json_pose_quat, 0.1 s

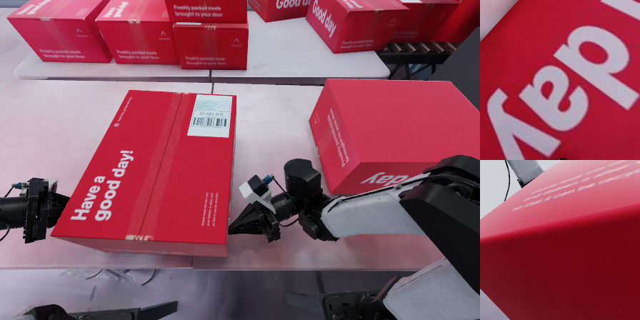R 174 -8 111, -34 94 -8, 88 29 -38, 0. L 240 315 125, 31 -72 -62, 62 -34 71, 0. Camera 69 -4 555, 54 -6 -84, -6 -100 3
{"right": {"position": [0.174, -0.008, 0.111], "rotation": [0.619, -0.530, -0.512, -0.274], "gripper": 0.000}, "left": {"position": [0.240, 0.315, 0.125], "rotation": [0.434, 0.820, 0.374, -0.007], "gripper": 0.000}}

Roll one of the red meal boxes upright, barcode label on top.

{"right": {"position": [0.177, -0.009, 0.112], "rotation": [0.622, -0.547, -0.499, -0.255]}, "left": {"position": [0.236, 0.313, 0.128], "rotation": [0.438, 0.812, 0.385, -0.026]}}
